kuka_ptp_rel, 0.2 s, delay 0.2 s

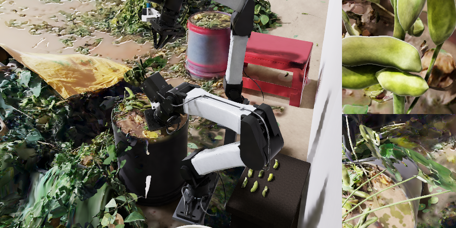R joints 23 89 111 -93 0 47, 277 -117 501, 30 12 -95, -39 -89 -24, 19. L joints -20 43 37 -48 17 21, 185 110 341, 42 -46 -78, -73 -68 1, 5. Camera -196 923 1048, 30 -74 -60, -93 -38 0

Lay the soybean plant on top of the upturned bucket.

R: PTP_REL {A1 0.10, A2 0.16, A3 -0.05, A4 -0.13, A5 -0.25, A6 0.03}
R: GRIP(20.2)
L: PTP_REL {A1 -0.15, A2 -0.44, A3 -0.28, A4 0.23, A5 -0.26, A6 -0.03}
L: GRIP(1.3)
